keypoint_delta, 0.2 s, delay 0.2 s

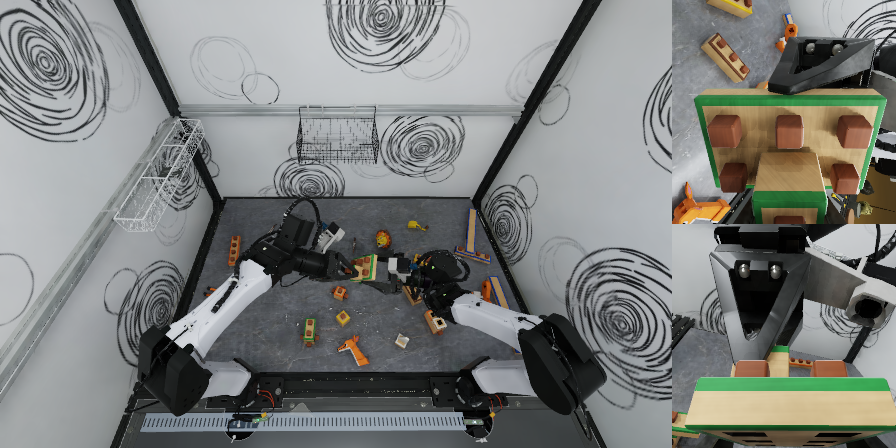R 87 637 371, -99 -3 14, 14 -33 93, 63. L 40 623 350, 87 50 2, 47 -81 -36, 32. Camera 886, 0 77 64, 100 -1 0

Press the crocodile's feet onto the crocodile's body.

R500500500502496512498504488 L500500500496507504504493497
